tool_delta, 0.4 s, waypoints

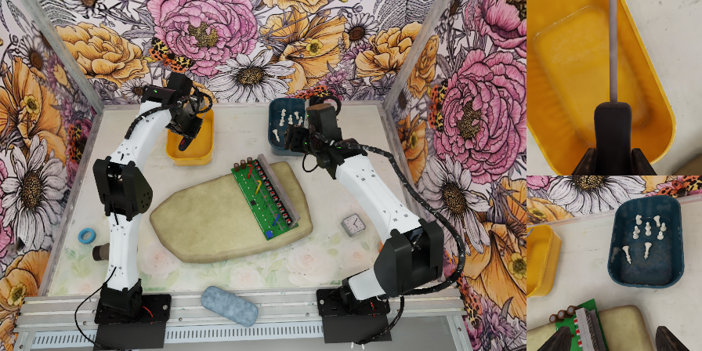R 106 683 532, -27 64 72, 95 29 9, 66. L -228 786 622, 7 94 33, 92 7 -37, 26. Camera 919, 1 86 50, 100 -1 0

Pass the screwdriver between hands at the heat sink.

R503467495509488505495 L524536454489522500474
